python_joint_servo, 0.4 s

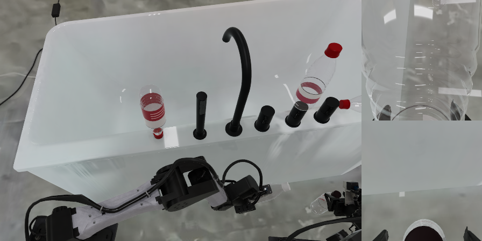R joints -59 196 100 34 -48 -53, 311 -583 203, 80 11 -58, 12 -99 -2, 73. L joints -65 177 105 21 -1 11, 243 -205 301, 28 -56 -78, -95 -28 -14, 58. Camera -84 -4 1285, 56 8 -83, 9 -100 -4
right.servo_j([-1.031, 3.426, 1.738, 0.602, -0.838, -0.920])
right.gripper.move(0.073)
left.servo_j([-1.137, 3.088, 1.828, 0.358, -0.012, 0.199])
left.gripper.move(0.058)

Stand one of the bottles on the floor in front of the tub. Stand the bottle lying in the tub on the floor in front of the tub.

right.servo_j([-1.080, 3.225, 1.474, 0.591, -0.843, -0.963])
right.gripper.move(0.074)
left.gripper.move(0.047)
